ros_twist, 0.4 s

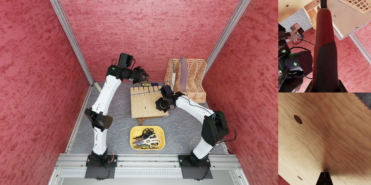R 339 -79 134, 24 36 -90, -67 -61 -42, 0. L 409 10 383, 28 -81 -51, 84 -4 54, 31. Camera -121 62 885, 63 0 -77, 0 -100 0

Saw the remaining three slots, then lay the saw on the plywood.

right_twist: {linear: {x: 0.000, y: 0.000, z: 0.000}, angular: {x: 0.00, y: 0.00, z: 0.01}}
right_gripper: {position: 0.000}
left_twist: {linear: {x: 0.022, y: 0.002, z: -0.066}, angular: {x: 0.00, y: 0.00, z: 0.00}}
left_gripper: {position: 0.000}
